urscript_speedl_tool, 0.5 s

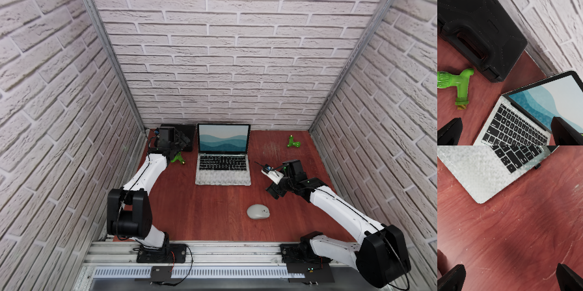R 278 769 412, -24 82 51, 63 -27 72, 93. L -186 684 577, 8 64 77, 66 -61 44, 93. Camera 879, 1 77 64, 100 -2 0

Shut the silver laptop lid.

speedl(in_tool([0.022, -0.142, 0.007, 0.69, -0.27, -0.89]), a=5) # right
rq_move(0) # right
speedl(in_tool([-0.055, 0.128, 0.073, 0.28, -0.33, -1.10]), a=5) # left
rq_move(0) # left
